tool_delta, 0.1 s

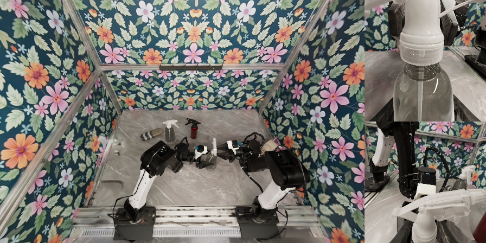R 178 720 386, -100 -1 4, 4 -11 99, 30. L 166 801 384, 100 3 -6, -6 -2 -100, 65. Camera 903, 0 77 64, 100 0 0

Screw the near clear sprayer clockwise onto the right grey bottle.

R483496501500498513490 L505498502527501501490
